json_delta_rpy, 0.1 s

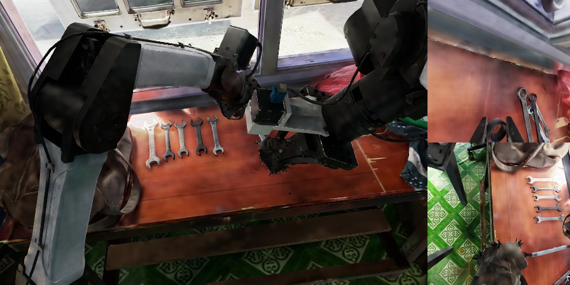R 220 -79 221, 5 63 -78, 95 20 22, 23. L 506 -15 60, 55 -26 -79, 40 -75 53, 20. Camera -63 -49 558, 65 15 -75, 16 -99 -6

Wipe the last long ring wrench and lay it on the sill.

{"right": {"grip": 0.00}, "left": {"position": {"x": -6.5, "y": 8.7, "z": 2.8}, "rotation": {"roll": -1.6, "pitch": -0.6, "yaw": 1.0}, "grip": 0.00}}
